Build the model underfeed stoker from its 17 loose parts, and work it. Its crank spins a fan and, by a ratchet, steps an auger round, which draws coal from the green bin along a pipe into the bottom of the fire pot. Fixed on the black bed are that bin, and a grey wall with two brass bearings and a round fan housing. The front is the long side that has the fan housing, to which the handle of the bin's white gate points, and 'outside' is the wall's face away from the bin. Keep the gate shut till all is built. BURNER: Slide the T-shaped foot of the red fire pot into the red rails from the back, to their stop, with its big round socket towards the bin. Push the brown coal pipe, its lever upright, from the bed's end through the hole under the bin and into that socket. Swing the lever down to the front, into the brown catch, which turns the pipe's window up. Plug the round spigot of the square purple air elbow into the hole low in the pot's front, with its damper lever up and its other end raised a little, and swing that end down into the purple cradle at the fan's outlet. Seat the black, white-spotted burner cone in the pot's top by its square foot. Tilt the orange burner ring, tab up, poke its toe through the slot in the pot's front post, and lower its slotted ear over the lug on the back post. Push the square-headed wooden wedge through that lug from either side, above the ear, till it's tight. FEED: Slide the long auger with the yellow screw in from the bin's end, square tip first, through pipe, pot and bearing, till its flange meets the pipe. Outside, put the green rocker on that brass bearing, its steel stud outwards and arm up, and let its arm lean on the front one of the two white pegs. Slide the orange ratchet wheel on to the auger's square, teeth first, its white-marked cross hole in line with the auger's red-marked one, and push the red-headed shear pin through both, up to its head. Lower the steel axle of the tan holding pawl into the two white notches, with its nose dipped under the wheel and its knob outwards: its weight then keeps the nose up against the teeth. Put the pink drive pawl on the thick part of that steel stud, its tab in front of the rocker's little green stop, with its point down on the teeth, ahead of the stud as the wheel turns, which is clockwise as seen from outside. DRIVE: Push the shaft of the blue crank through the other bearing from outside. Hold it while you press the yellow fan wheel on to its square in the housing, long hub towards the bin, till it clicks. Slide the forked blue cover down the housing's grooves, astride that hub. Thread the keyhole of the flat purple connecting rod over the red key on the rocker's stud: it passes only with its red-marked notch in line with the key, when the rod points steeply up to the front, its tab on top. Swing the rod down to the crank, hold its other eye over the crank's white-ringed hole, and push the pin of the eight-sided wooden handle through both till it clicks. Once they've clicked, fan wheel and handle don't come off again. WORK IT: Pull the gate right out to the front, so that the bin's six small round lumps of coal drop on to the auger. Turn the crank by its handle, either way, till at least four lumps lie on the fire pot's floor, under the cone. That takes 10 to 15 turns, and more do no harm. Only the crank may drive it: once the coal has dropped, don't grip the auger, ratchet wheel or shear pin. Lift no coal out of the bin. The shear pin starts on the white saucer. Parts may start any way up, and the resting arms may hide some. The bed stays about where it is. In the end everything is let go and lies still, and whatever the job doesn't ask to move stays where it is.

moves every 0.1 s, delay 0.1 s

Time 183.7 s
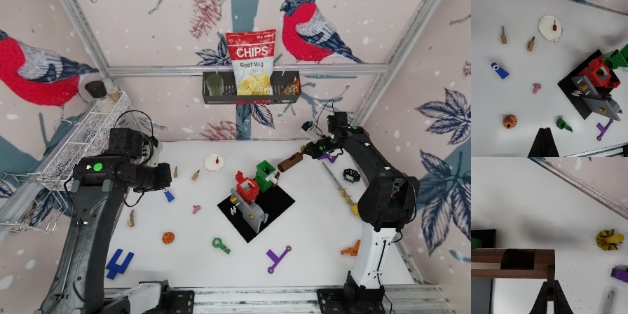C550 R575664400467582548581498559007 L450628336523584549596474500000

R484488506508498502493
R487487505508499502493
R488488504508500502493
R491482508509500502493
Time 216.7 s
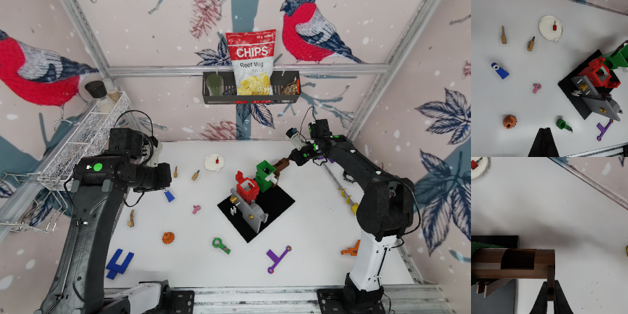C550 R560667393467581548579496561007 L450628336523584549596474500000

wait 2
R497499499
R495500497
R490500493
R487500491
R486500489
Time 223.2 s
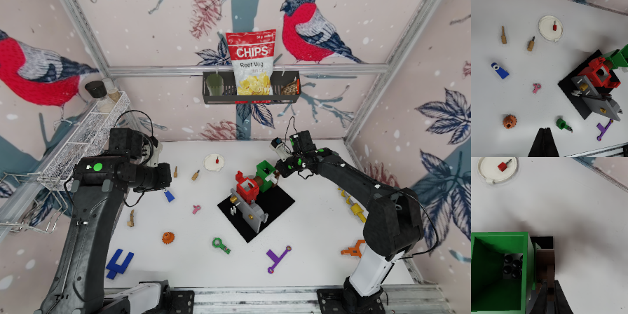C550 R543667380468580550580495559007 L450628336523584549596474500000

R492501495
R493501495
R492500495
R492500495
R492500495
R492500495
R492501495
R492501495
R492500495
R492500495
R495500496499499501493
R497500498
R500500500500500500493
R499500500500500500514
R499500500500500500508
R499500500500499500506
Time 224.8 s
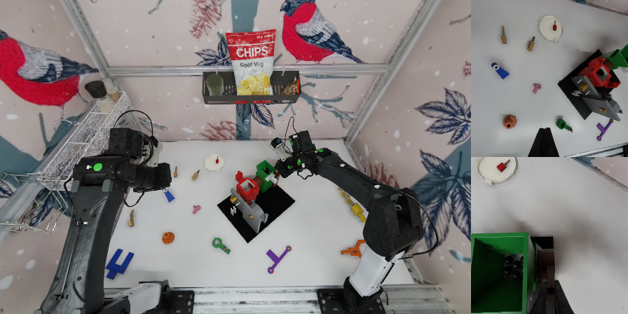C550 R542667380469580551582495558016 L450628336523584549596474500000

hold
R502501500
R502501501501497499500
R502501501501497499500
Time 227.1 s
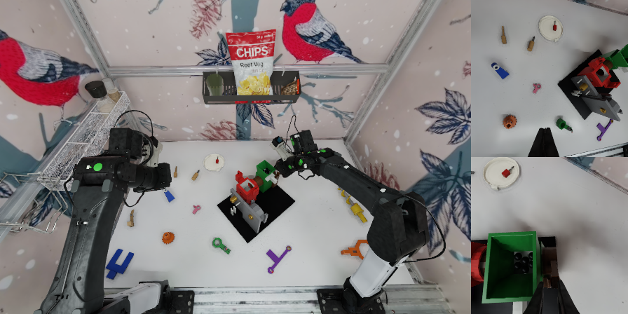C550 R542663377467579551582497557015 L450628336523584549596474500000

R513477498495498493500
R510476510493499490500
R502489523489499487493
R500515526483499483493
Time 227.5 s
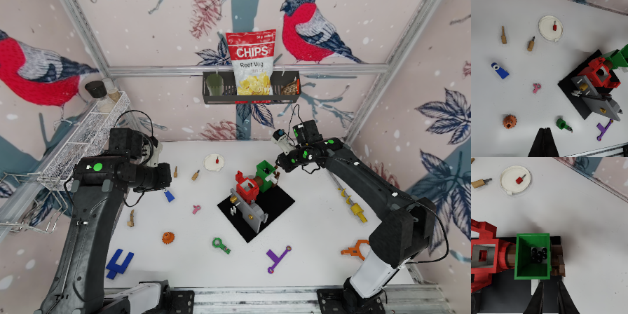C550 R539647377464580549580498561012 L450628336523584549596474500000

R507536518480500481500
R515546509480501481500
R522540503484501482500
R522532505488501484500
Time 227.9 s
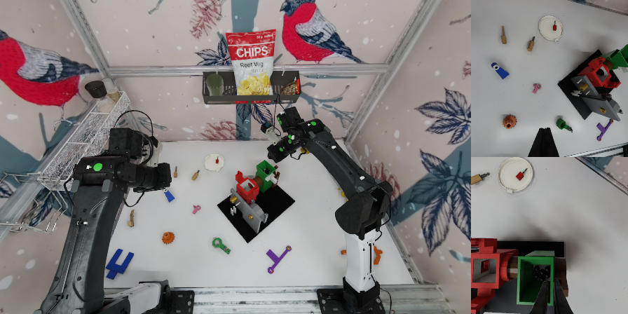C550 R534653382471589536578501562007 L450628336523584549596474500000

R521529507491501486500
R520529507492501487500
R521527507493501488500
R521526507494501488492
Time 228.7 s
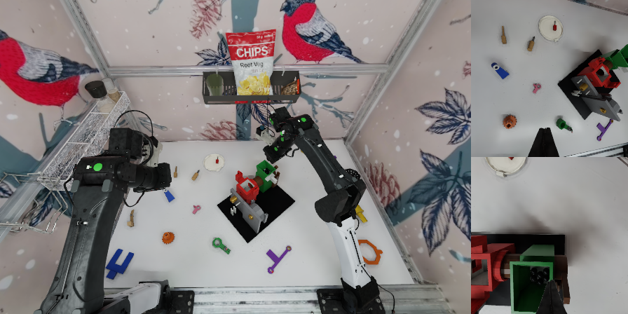C550 R533659383479594526578500562000 L450628336523584549596474500000

R521522506496500491500
R522521505496500491500
R522519506497501491500
R521519507498501492500
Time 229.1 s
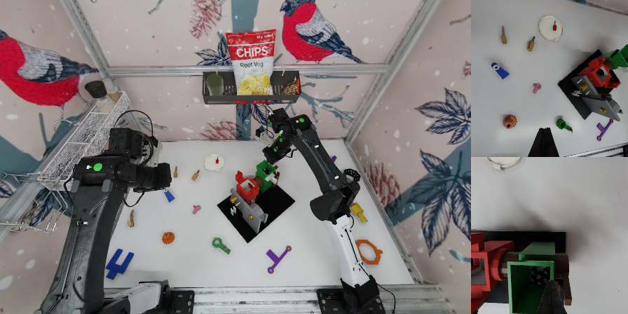C550 R533660382481595524578500562000 L450628336523584549596474500000

R520519509498500492500
R520519509498500492500
R520518509498500493500
R520519509498500493500
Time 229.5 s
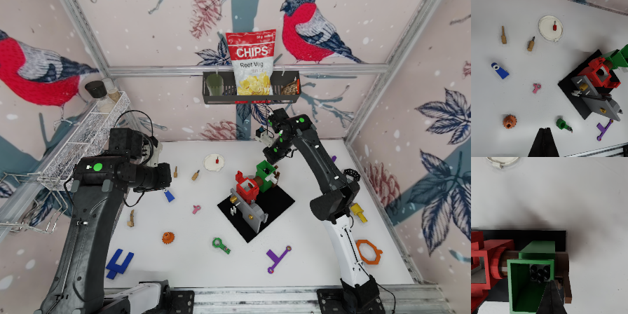C550 R534660382481595524578500562000 L450628336523584549596474500000

R520520509498500492500
R520520509498500492500
R520520509498500492500
R520519510498500493500
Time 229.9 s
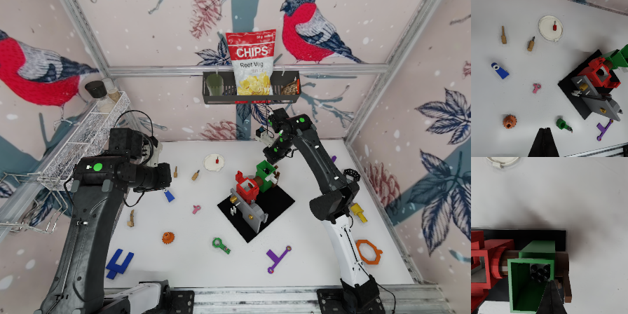C550 R534660382481595523578500562000 L450628336523584549596474500000

R500500500500500500500
hold
R502502501
R510506504
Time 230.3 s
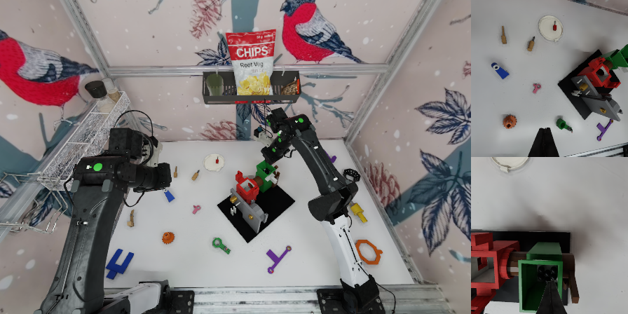C550 R530659381479595523577502563000 L450628336523584549596474500000

R513505506500501497500
R503502502500500499500
R499501500
R502502502
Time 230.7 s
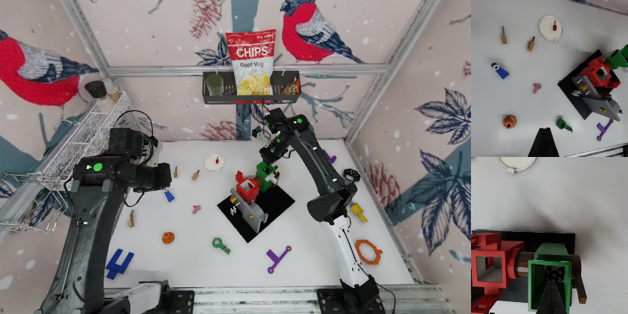C550 R529658380477595523577503564000 L450628336523584549596474500000

R504503502
R507504504
R510504506
R510504506
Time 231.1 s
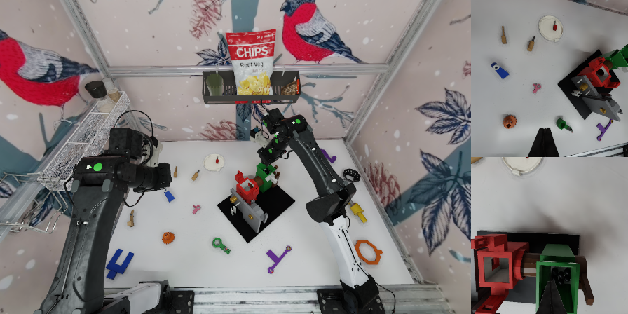C550 R527658379477594523577504564000 L450628336523584549596474500000

R510504506
R510504506
R510505506
R508506505
R507507504
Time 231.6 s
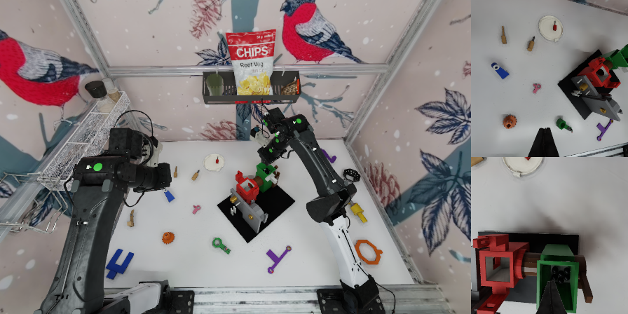C550 R527657379476594524577503564000 L450628336523584549596474500000

R506507504
R504507503
R502506503
R501505502
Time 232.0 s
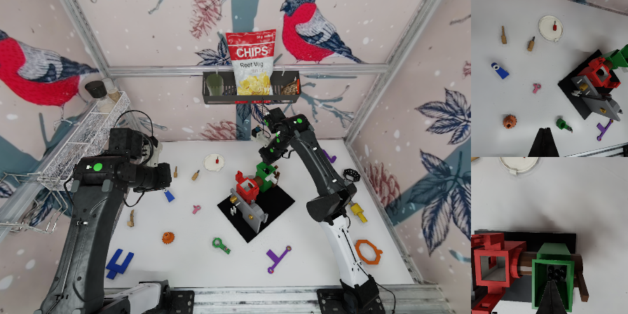C550 R528657379478595524577502564000 L450628336523584549596474500000

R501504502
R501503502
R501502502
R501502502
R501502502
R501502501
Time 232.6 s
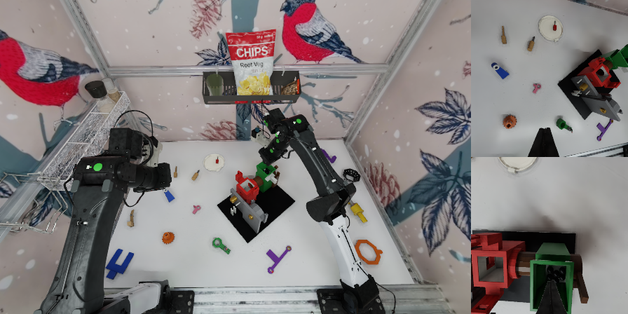C550 R528658379478595523577502564000 L450628336523584549596474500000

hold
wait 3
R501500501501500501500
R502499503
R501500503
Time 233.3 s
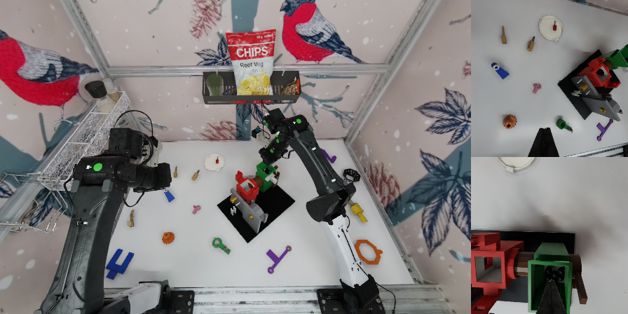C550 R529658380479595523577502564000 L450628336523584549596474500000

R500500502
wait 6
R499499500
R500500500500500500500
hold
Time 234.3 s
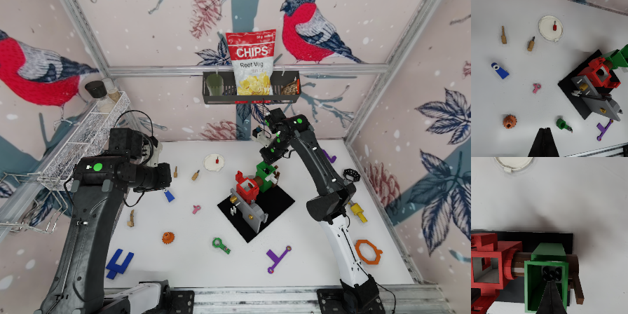C550 R530658380479595524577502563000 L450628336523584549596474500000

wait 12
R500500500
hold
hold
hold
hold
hold
R500500501
R501498503501500501500
R502497506503500501500
R504495510505501502500
R506494512507501503500
R509494512508501504500
R513498507507501503500
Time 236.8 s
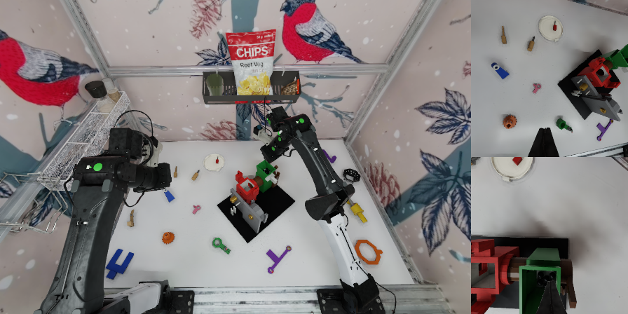C550 R530657384476593530578500563000 L450628336523584549596474500000

R515503498505501502500
R515504495507500503500
R514504493509500504500
R515506491511501505500
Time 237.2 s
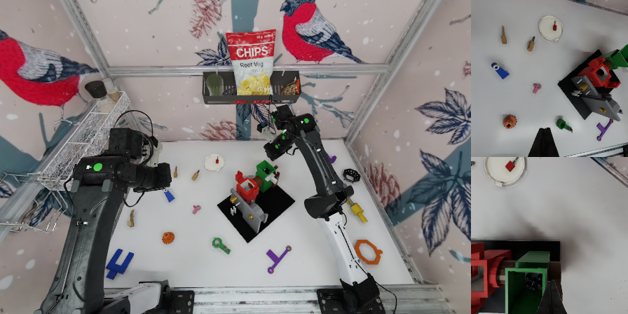C550 R534656387477592532578498563000 L450628336523584549596474500000

R514507489511501505500
R513507488512501506500
R513507487512502506500
R513507488512502506500
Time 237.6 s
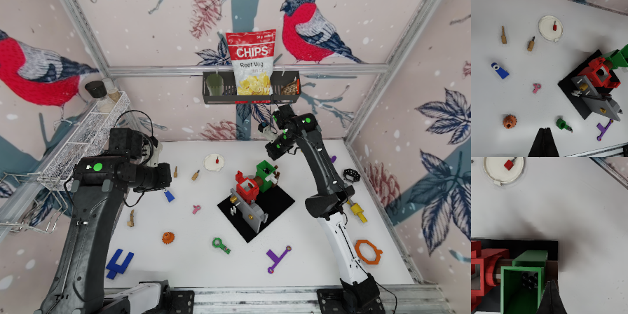C550 R534656387476592532577498563000 L450628336523584549596474500000

R513507488512502505500
R514507488512502505500
R514507488512503505500
R514507488512503505500
R514507488512503505500
R514507488512503505500
R514507488512502505500
R514507488512503505500
R514507488512503505500
R514507488512503505500
R514507488512502505500
R514507488512502505500
R503497493498500499500
R504494488496500498500
R505495477492499497500
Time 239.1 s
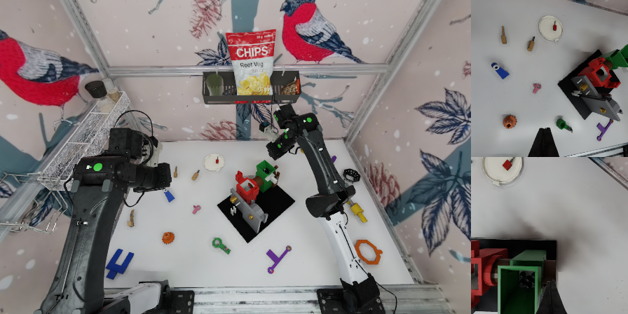C550 R536656387476592532578499563000 L450628336523584549596474500000

R510497468488500495500
R513495461488500495500
R515497456486500494500
R511495468492500497500
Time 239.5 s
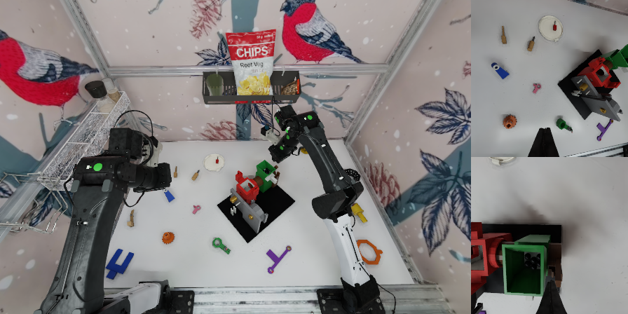C550 R539657379481596519578502563000 L450628336523584549596474500000

R501495493503500501500
R498503504507501503500
R493503516513501505500
R488498528520501508500
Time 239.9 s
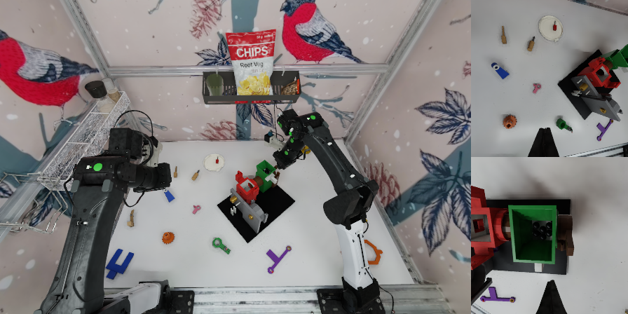C550 R542658371484598512578505563000 L450628336523584549596474500000

R486493534523501510500
R487492534523501510500
R488491532521501509500
R489492530520501508500
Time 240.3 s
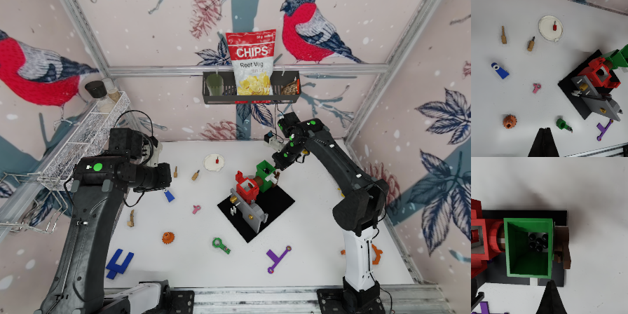C550 R541660374480596521578502563000 L450628336523584549596474500000

R490492527519501508500
R491493525518501508500
R492491523517501507500
R493489520515501506500
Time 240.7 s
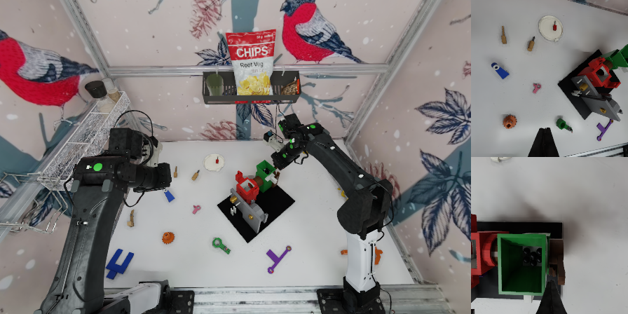C550 R540661379477593530578499562000 L450628336523584549596474500000

R494488517513501506500
R495489513511501505500
R495490511510501504500
R496491510510501504500
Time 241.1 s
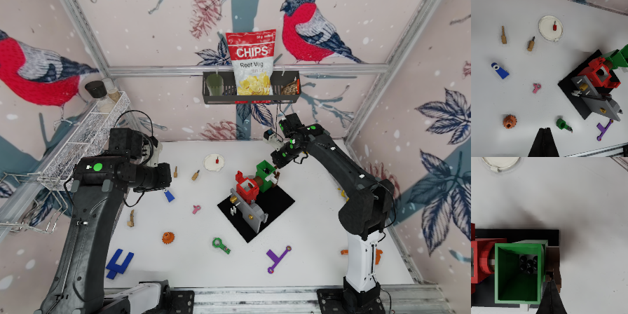C550 R539660381476591533578498562000 L450628336523584549596474500000

R496491510509501504500
R496491509509501504500
R496491509509501504500
R496491509509501504500
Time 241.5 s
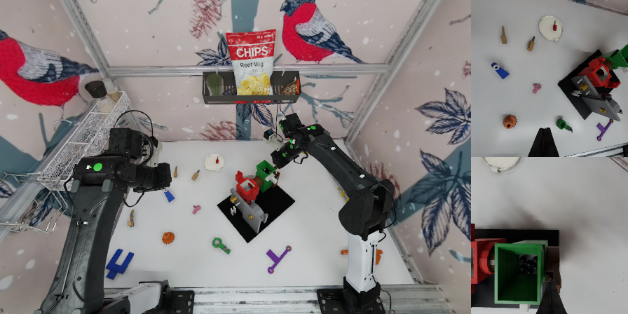C550 R539660381476591533578498562000 L450628336523584549596474500000

R495491509509501504500
R495491509509501504500
R496491509509501504500
R496491509509501504500
R496491509509501504500
R495489510511501505500
R495488510513501506500
R495488511512501505500
R494490513511501505500
R494495513507501503500
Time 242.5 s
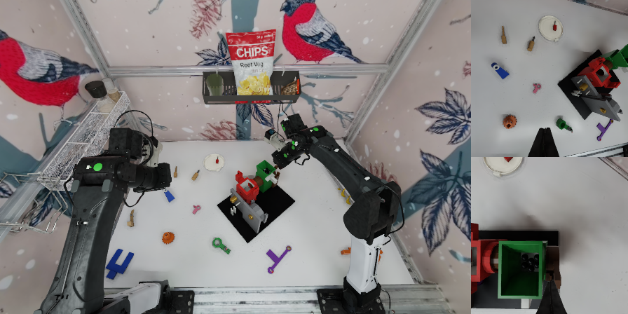C550 R539658380474589537579497562000 L450628336523584549596474500000

R495500511504500502500
R495500510504500502500
R495502510504500502500
R496507510503500501500
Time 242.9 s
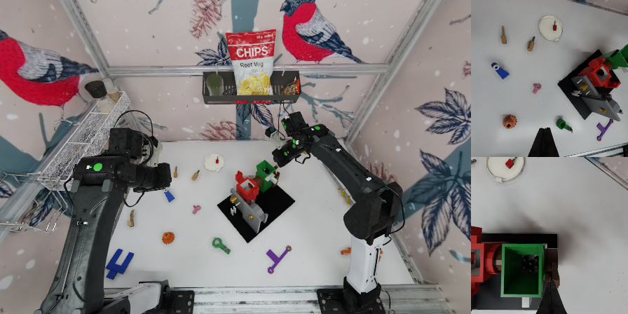C550 R539656381474589538579497562000 L450628336523584549596474500000

R495507509503500501500
R495507510503500501500
R495507511504500501500
R495507511504500502500
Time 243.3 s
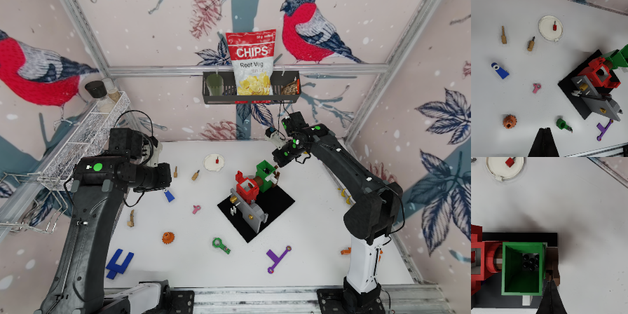C550 R539656380474589538579497562000 L450628336523584549596474500000

R495508511504500502500
R495508511504500502500
R495508511504500502500
R495508511504500502500
R495508511504500501500
R495507511504500501500
R495504511504500501500
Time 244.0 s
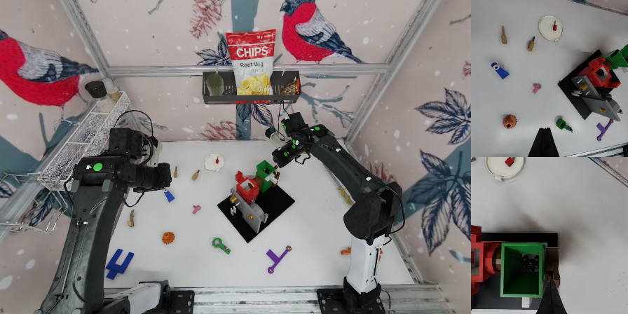C550 R539657380474589538579497562000 L450628336523584549596474500000

R495503511504500502500
R495503510504500501500
R495503510504500501500
R496503510504500501500
R496503510504500501500
R495503510504500501500
R496503510504500501500
R496503510504500501500
R496503510504500501500
R496503510504500501500
R496503510504500501500
R496503508503500501500
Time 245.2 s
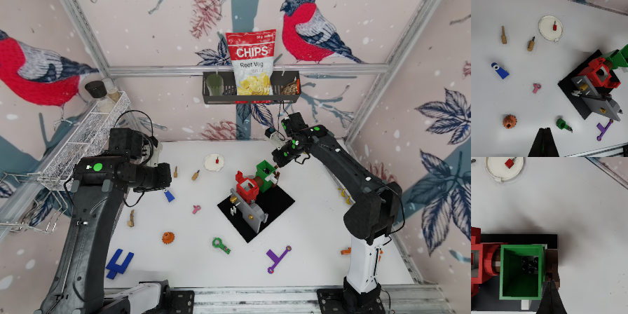C550 R539657381474588539579496562000 L450628336523584549596474500000

R497503506
R498502504
R499503503
R499503502
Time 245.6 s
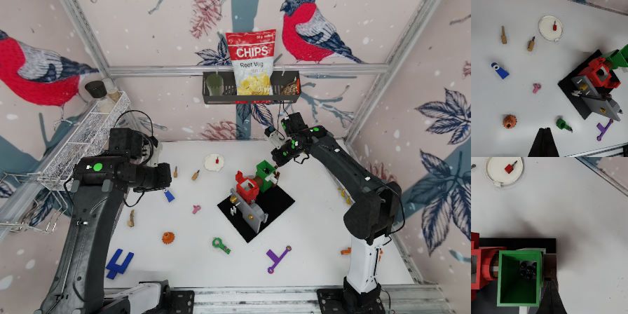C550 R538657383473587541579496562000 L450628336523584549596474500000

R499504502
R499504502
R499504502
R499504501
R498506503
R498507505
R498507505
R498504504
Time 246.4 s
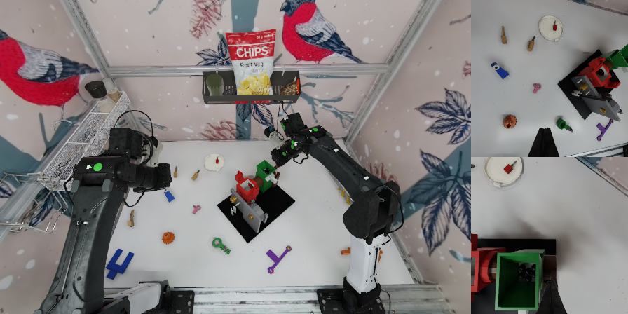C550 R538658383473587540579496562000 L450628336523584549596474500000

R499498501
R500493498
R500493498
R500493499
R501493498
R500493498
R500493499
R500493499
R501493499
R500493499
R500493498
R500493498
R500493499
R501493499
R500493499
R500493498
R500493499
R500493499
R500493499
R500493499
R500495499
R500497500503501501500
R500498501504501501500
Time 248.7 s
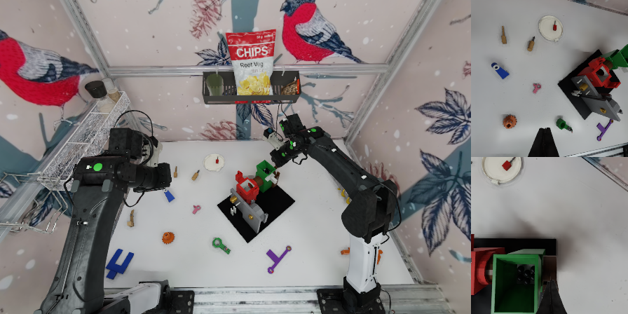C550 R538660383473588540579496562000 L450628336523584549596474500000

R501497501504500502500
R501492503506500502500
R502489504507500502500
R502487503506500502500
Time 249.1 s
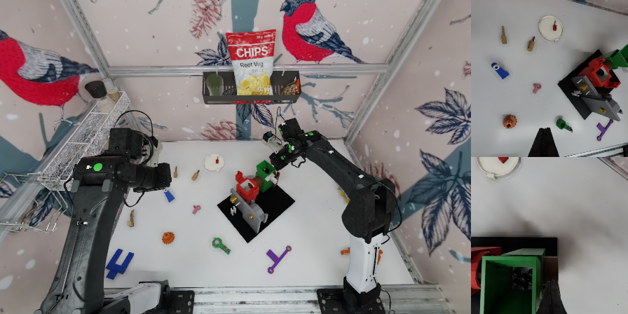C550 R538665383474588539579497562000 L450628336523584549596474500000

R502488504506500502500
R502488504505500502500
R502488502504500501500
R502486502504500501500
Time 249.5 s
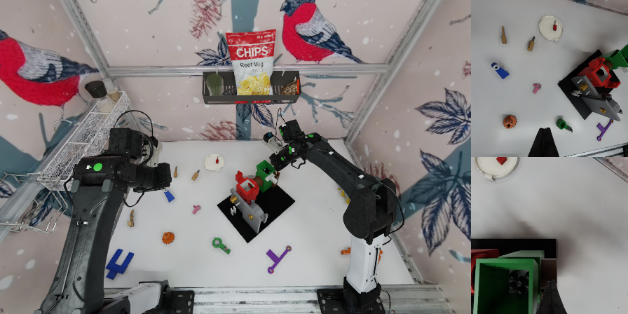C550 R538666384473588540579496561000 L450628336523584549596474500000

R501489501503500501500
R500492500502500500500
R500495500501500500500
R500495500
R500495500
R500495500
R500495500
R500495500
R500495500
R500495500
R500495500
R500495500
R500495500
R500495500
R500496500
R501496500
R501496500
R503497497
R505498495
R509499490
R512500486
R514502486
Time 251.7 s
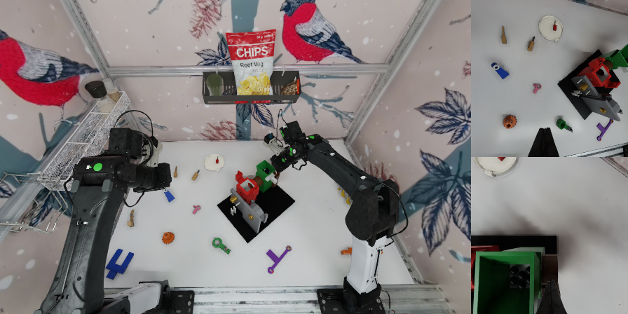C550 R540666381474588539579496561000 L450628336523584549596474500000

R514502488
R510501493
R507502495
R505503496
